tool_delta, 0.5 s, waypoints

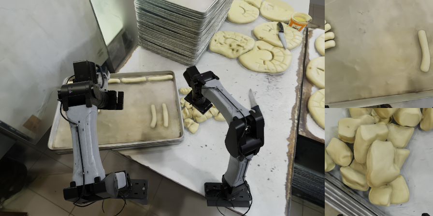R 164 747 458, 12 98 17, 69 4 -72, 73. L -213 576 378, 3 88 48, 100 -1 -3, 95. Camera 894, -1 86 52, 100 1 0

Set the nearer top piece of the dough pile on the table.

R500504558492497514501 L500500500
